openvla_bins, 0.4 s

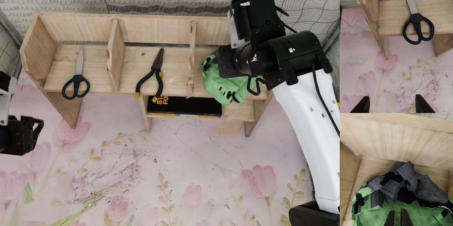R 146 -121 622, -4 -17 99, 99 -12 2, 9. L -302 21 565, 8 -23 97, 99 10 -6, 53. Camera 819, -2 -46 -89

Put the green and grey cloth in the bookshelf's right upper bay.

128 128 128 128 128 127 129 128 128 128 128 128 128 150
